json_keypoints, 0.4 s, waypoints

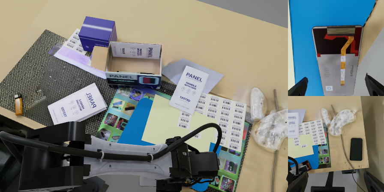R 273 -271 307, 47 1 -88, 2 -100 0, 92. L 168 -29 32, 2 -2 -100, -89 -45 -1, 91. Camera 69 -6 780, 35 20 -92, 50 -87 0
{"right": {"points": [216.5, -271.9, 412.4, 272.6, -215.1, 306.8, 274.4, -326.8, 306.8]}, "left": {"points": [166.2, -27.0, 151.9, 118.6, -53.7, 31.6, 217.5, -3.9, 32.4]}}

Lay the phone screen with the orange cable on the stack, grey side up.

{"right": {"points": [216.5, -271.8, 412.5, 272.7, -215.0, 306.9, 274.4, -326.8, 306.9]}, "left": {"points": [165.4, -26.2, 129.7, 115.6, -50.7, 9.7, 214.7, -0.8, 9.7]}}
